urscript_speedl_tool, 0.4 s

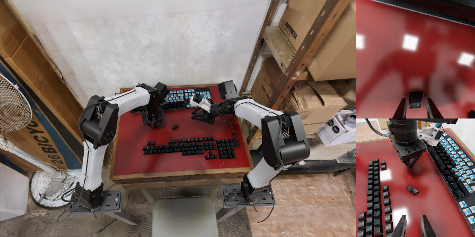R 62 732 490, -80 58 15, 19 1 98, 21. L -125 835 505, 0 100 0, 95 0 31, 26. Camera 853, -1 84 54, 100 1 0

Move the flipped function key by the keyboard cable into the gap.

speedl(in_tool([0.000, 0.000, 0.000, 0.00, 0.00, 0.00]), a=5) # right
rq_move(201) # right
speedl(in_tool([0.000, 0.000, 0.000, 0.00, 0.00, 0.00]), a=5) # left
rq_move(186) # left
